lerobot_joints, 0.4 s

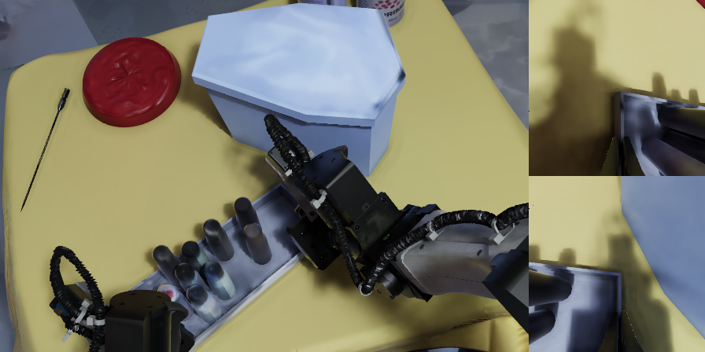R joints 34 100 39 13 2 1, 336 -12 20, 58 34 -74, 52 -85 2, 3. L joints -19 55 13 -13 -17 -52, 229 205 27, 61 11 -79, 53 -79 30, 6. Camera -7 0 860, 43 3 -90, -19 -97 -13
{"right_j1.pos": 33.9, "right_j2.pos": 99.8, "right_j3.pos": 39.1, "right_j4.pos": 13.1, "right_j5.pos": 2.3, "right_j6.pos": 1.0, "right_grip.pos": 3, "left_j1.pos": -18.8, "left_j2.pos": 55.2, "left_j3.pos": 13.4, "left_j4.pos": -13.5, "left_j5.pos": -17.2, "left_j6.pos": -52.4, "left_grip.pos": 6}

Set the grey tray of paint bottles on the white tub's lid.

{"right_j1.pos": 34.8, "right_j2.pos": 89.9, "right_j3.pos": 41.8, "right_j4.pos": 4.9, "right_j5.pos": 4.0, "right_j6.pos": 3.1, "right_grip.pos": 0, "left_j1.pos": -17.6, "left_j2.pos": 47.2, "left_j3.pos": 21.8, "left_j4.pos": -24.1, "left_j5.pos": -14.9, "left_j6.pos": -50.2, "left_grip.pos": 0}
